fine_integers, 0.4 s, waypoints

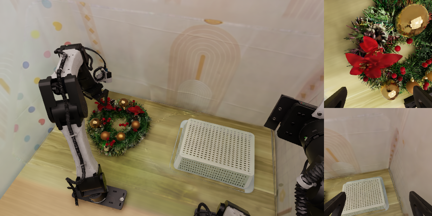R 160 -271 490, 86 -21 -46, -24 -97 -1, 94. L 347 364 131, -6 -19 -98, -36 -91 20, 93. Camera -121 -42 801, 59 14 -80, 23 -97 0
15994,-27111,49013,25682,-3263,15576,9398,34677,36376,13147,28928,-5441,-360,9340

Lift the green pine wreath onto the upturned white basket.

15969,-27103,49022,25665,-3257,15599,9400,34193,36285,6551,28582,-5132,-1230,9362
